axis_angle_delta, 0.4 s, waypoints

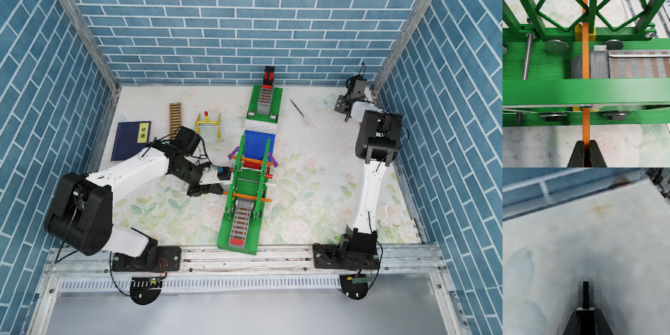R 626 -425 18, 68 -23 -70, -34 -94 -2, 14. L 186 89 112, -14 -66 -74, -98 19 1, 6. Camera -171 13 890, 49 -3 -87, -1 -100 2

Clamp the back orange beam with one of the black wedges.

right position: 0.0 0.0 0.0; gripper: 0.0
left position: 0.1 -0.5 -0.1; rotation: 0.63 -0.63 0.45 1.5; gripper: 0.0
